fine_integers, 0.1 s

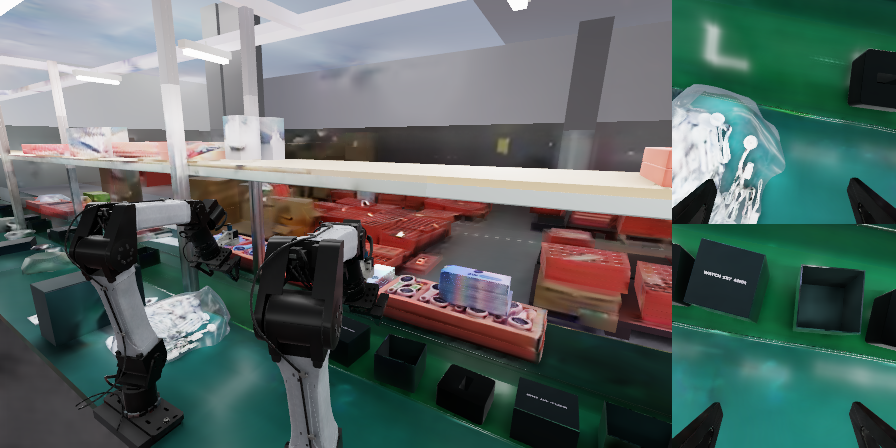R 319 -134 199, 45 6 -89, 14 -99 0, 94. L 318 323 203, 45 7 -89, 15 -99 0, 94. Camera -316 -467 593, 83 51 -24, 53 -85 0
31854,-13423,19949,-30164,-2163,-7223,9367,31768,32279,20303,-30090,-2234,-7245,9443

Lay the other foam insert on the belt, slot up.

31852,-13618,20239,-30192,-2097,-7280,9456,31747,32271,20284,-30095,-2235,-7235,9460
